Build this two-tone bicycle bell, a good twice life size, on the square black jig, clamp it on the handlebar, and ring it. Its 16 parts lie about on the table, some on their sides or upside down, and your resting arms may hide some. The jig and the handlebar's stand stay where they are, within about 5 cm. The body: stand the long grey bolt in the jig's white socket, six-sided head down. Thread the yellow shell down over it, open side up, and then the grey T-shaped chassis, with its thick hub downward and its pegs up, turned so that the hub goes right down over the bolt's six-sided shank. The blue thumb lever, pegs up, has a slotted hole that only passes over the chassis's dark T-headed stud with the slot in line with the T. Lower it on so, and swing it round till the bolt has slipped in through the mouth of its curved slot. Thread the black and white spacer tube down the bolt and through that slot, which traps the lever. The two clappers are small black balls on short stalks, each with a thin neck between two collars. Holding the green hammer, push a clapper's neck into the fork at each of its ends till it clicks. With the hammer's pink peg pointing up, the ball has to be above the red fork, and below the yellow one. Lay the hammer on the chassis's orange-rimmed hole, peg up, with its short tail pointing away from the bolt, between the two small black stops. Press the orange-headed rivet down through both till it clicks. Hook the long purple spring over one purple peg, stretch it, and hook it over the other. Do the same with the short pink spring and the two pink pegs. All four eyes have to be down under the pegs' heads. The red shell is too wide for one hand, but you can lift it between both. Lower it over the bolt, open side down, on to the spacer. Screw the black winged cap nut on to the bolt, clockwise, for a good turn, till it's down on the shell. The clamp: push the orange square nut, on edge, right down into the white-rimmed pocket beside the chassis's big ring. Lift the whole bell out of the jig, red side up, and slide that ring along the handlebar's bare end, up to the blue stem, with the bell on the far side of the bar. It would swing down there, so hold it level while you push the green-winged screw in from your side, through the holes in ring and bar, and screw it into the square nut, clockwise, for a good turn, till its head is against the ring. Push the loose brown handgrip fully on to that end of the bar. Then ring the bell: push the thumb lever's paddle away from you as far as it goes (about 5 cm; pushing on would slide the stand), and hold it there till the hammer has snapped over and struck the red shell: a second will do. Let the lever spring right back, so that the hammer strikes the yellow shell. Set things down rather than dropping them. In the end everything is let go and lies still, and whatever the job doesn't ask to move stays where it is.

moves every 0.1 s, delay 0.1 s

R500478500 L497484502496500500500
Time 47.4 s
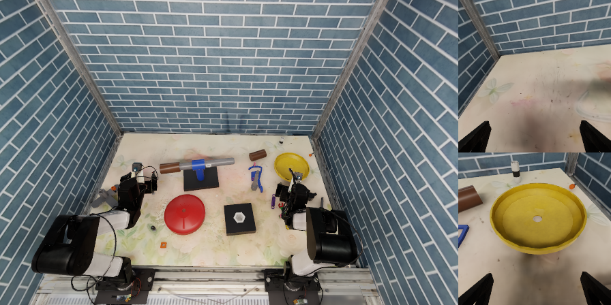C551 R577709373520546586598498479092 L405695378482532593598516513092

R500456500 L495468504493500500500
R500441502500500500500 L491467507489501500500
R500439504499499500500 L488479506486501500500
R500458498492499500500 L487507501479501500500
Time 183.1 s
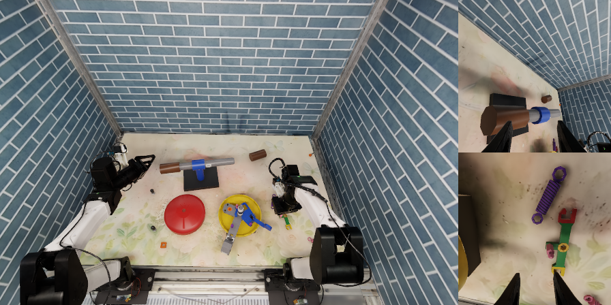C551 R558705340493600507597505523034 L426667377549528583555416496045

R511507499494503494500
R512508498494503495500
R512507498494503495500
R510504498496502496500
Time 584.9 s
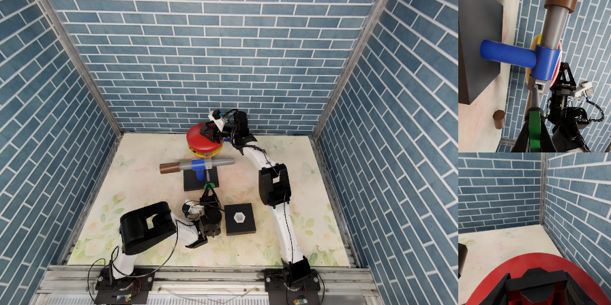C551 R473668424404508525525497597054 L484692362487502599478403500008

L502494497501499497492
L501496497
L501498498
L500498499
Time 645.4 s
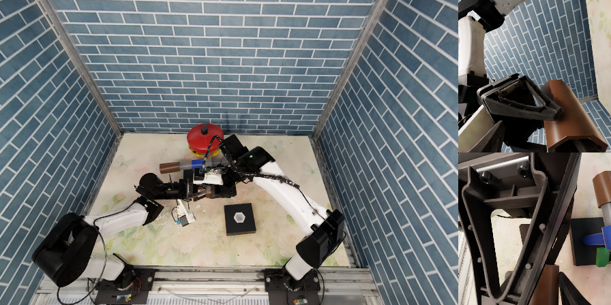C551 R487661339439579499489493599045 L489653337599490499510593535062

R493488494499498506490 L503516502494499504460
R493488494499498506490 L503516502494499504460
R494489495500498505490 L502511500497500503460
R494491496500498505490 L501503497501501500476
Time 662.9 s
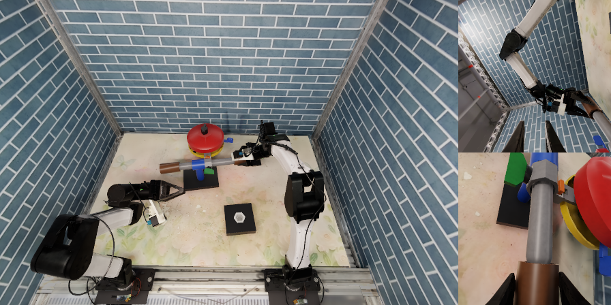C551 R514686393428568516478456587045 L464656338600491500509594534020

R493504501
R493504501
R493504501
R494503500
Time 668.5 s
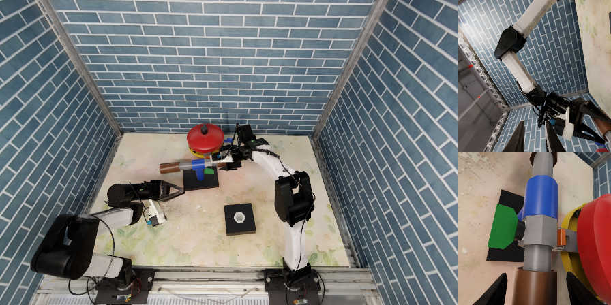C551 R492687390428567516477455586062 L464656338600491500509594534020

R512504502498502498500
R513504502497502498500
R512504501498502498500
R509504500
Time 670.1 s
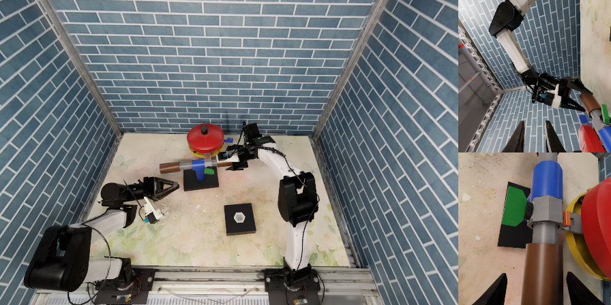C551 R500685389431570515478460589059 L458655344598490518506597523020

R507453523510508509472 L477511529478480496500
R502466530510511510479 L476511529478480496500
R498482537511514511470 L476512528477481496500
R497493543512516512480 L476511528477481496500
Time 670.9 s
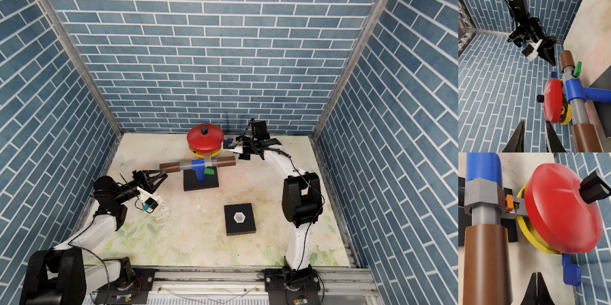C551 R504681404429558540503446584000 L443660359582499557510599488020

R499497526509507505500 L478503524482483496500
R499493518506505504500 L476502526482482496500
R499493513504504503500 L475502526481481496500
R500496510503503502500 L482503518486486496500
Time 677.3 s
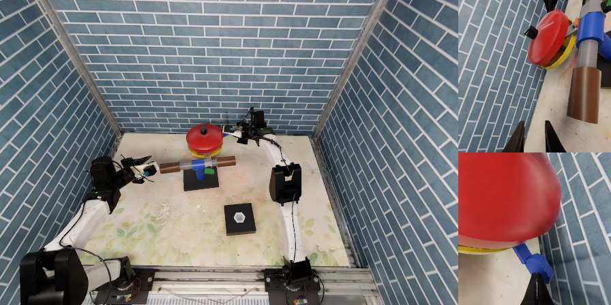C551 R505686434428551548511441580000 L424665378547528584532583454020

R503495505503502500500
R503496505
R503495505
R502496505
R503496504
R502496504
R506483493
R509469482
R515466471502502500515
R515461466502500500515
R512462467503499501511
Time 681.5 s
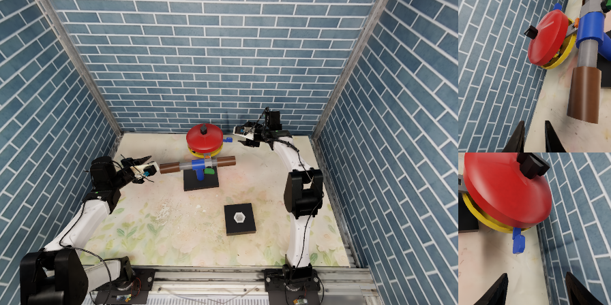C551 R516672419429549551513439578060 L424665378547528584531583454020

R500503501
R500502501
hold
hold
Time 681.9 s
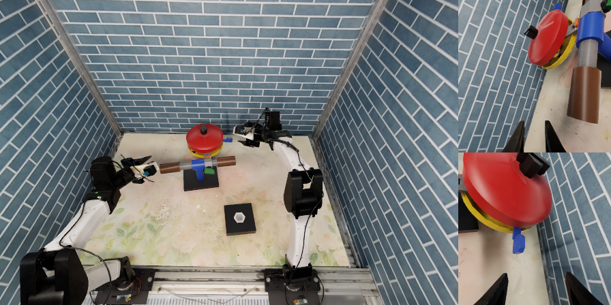C551 R516673420429549551513439578060 L424665378547528584531583454020

hold
hold
hold
hold
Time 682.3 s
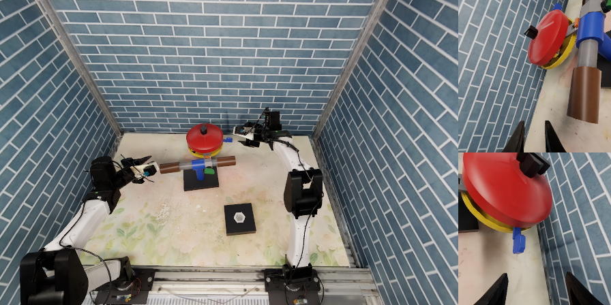C551 R516673420429550551513439578060 L424665378547528584531583454020

hold
hold
hold
hold
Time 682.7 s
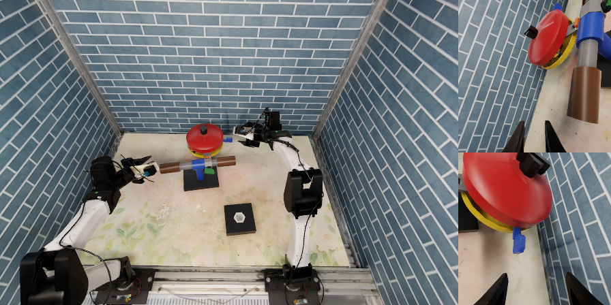C551 R516673420429550551513439578060 L424665378547528584531583454020

hold
hold
hold
hold
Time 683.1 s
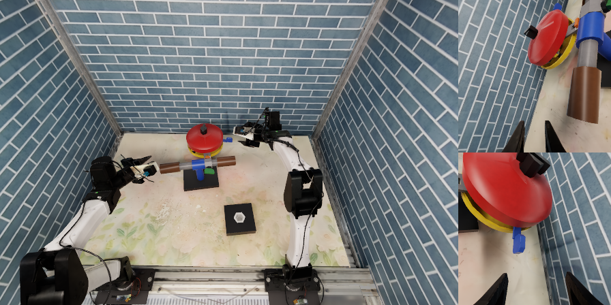C551 R516673420430550551513439578060 L424665378547528584531583454020

done
